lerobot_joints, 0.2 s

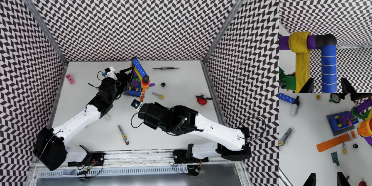R joints 72 79 94 -76 28 2, 169 -42 310, 58 27 -77, 76 -53 38, 33. L joints -36 80 58 21 -1 -87, 380 32 334, 82 -58 -4, 1 -5 100, 42. Camera -92 19 943, 49 -3 -87, -3 -100 2
{"right_j1.pos": 72.3, "right_j2.pos": 78.7, "right_j3.pos": 94.3, "right_j4.pos": -75.7, "right_j5.pos": 28.0, "right_j6.pos": 2.5, "right_grip.pos": 35, "left_j1.pos": -35.9, "left_j2.pos": 80.1, "left_j3.pos": 57.8, "left_j4.pos": 20.6, "left_j5.pos": -1.2, "left_j6.pos": -87.4, "left_grip.pos": 45}

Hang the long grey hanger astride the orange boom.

{"right_j1.pos": 79.7, "right_j2.pos": 82.8, "right_j3.pos": 93.3, "right_j4.pos": -82.4, "right_j5.pos": 30.8, "right_j6.pos": 19.2, "right_grip.pos": 34, "left_j1.pos": -34.9, "left_j2.pos": 77.5, "left_j3.pos": 56.2, "left_j4.pos": 18.1, "left_j5.pos": 0.8, "left_j6.pos": -85.2, "left_grip.pos": 45}
